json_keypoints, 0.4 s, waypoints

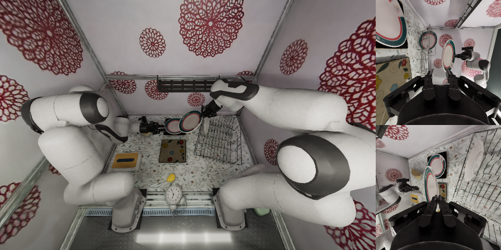R 435 -156 311, 6 55 -83, -4 -83 -56, 5. L 420 125 204, 0 -100 -5, 0 -5 100, 35. Camera -127 -51 896, 64 -1 -77, -1 -100 0
{"right": {"points": [427.9, -222.7, 410.8, 435.0, -146.1, 317.9, 434.0, -166.7, 304.1]}, "left": {"points": [419.6, 244.5, 210.6, 419.8, 123.2, 231.7, 419.8, 126.1, 176.7]}}

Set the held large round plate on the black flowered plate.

{"right": {"points": [423.0, -209.1, 373.7, 426.5, -122.0, 290.7, 426.1, -136.9, 277.4]}, "left": {"points": [419.8, 244.5, 210.6, 419.8, 123.2, 231.8, 419.8, 126.1, 176.7]}}
